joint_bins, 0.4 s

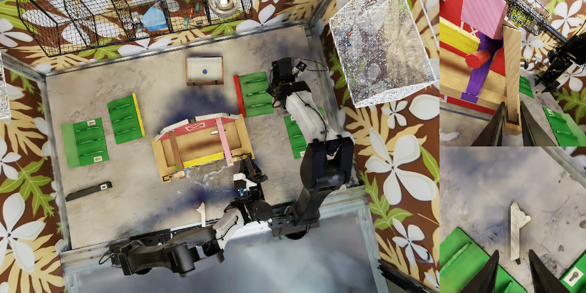R joints -3 124 89 -36 16 43, 476 -372 30, 28 -30 -91, -75 -67 -1, 44. L joints -81 146 84 62 -84 -29, 244 -166 89, 100 4 -1, 4 -86 50, 25. Camera 248 -70 867, 8 -2 -100, -21 -98 0

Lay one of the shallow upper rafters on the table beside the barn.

128 128 127 128 127 129 121 128 128 128 128 128 128 67
